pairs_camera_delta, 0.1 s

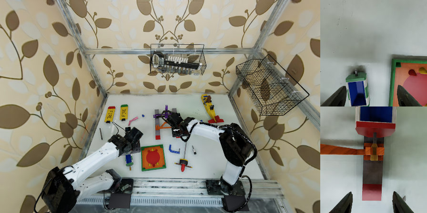R 126 175 895, 3 28 96, 100 -9 0, 53. L -172 253 799, -5 34 94, 98 -15 11, 68. Camera 871, -2 -64 -77

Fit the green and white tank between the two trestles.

R: position x=-6 y=-3 z=+8 rotation rx=+7.0 ry=-1.8 rz=+3.3 grip=-1 | L: position x=-17 y=+33 z=-15 rotation rx=-8.1 ry=-1.0 rz=-4.1 grip=+1
